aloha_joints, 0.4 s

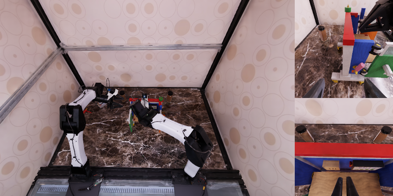R joints 49 97 76 -26 39 34, 368 -39 200, 82 -1 -57, -1 -100 0, 6. L joints -3 124 103 -62 72 81, 427 131 184, 1 -95 -31, -100 -2 2, 65. Camera -121 -72 885, 64 2 -77, 2 -100 -1
[-0.048, 2.163, 1.796, -1.079, 1.249, 1.419, 0.69, 0.862, 1.691, 1.324, -0.452, 0.675, 0.589, 0.06]

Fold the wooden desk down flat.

[-0.076, 2.144, 1.806, -1.068, 1.300, 1.412, 0.70, 0.862, 1.691, 1.324, -0.452, 0.675, 0.589, 0.05]
